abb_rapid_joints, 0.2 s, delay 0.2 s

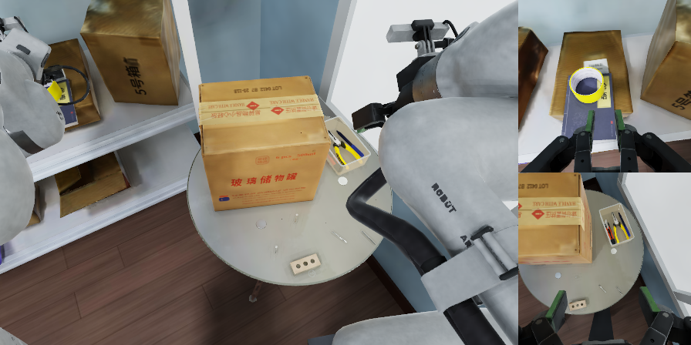R joints -4 -62 -7 -160 -3 127 -4, 352 -289 398, 47 -1 -88, -2 -100 0, 91. L joints 9 13 3 -127 -11 190 11, 702 400 294, 74 20 -64, 24 -97 -2, 30. Camera 8 2 838, 54 -11 -84, -18 -98 1
T_ROB_R: MoveAbsJ [-3.6,-61.8,-6.9,-160.2,-3.2,126.7,-4.1], vmax, fine, tool0;
T_ROB_R: g_MoveTo 90.8;
T_ROB_L: MoveAbsJ [8.6,12.8,3.4,-126.8,-10.8,189.7,11.4], vmax, fine, tool0;
T_ROB_L: g_MoveTo 30.3;

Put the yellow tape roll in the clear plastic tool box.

T_ROB_L: MoveAbsJ [7.8,25.6,4.3,-113.8,-13.0,193.8,10.4], vmax, fine, tool0;
T_ROB_L: g_MoveTo 30.1;
